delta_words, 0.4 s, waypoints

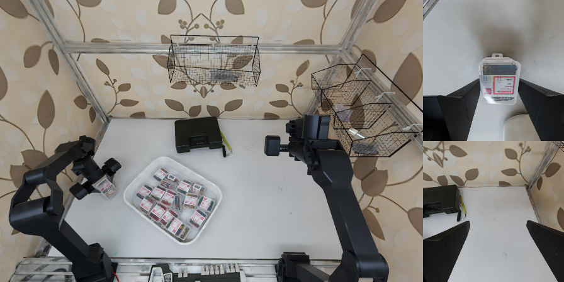R 260 508 411, 3 64 77, 100 0 -3, 86. L -455 743 363, 0 100 -5, 59 4 81, 47. Camera 791, 0 77 64, 100 0 0

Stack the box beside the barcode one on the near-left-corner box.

R right 0 tipaway 0 L up 4 tipaway 0 open 17
